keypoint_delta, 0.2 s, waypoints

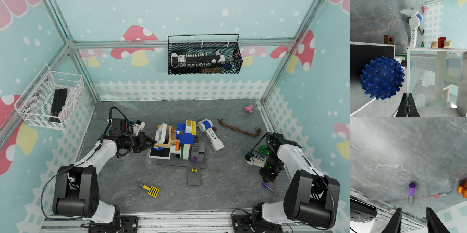R 435 822 306, 15 98 -13, 70 -1 71, 35. L -96 731 437, 86 45 24, 47 -88 -4, 3. Camera 892, 0 77 63, 100 0 0

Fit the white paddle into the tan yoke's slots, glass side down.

R499501500504499501498499495 L518456496445576508438559508
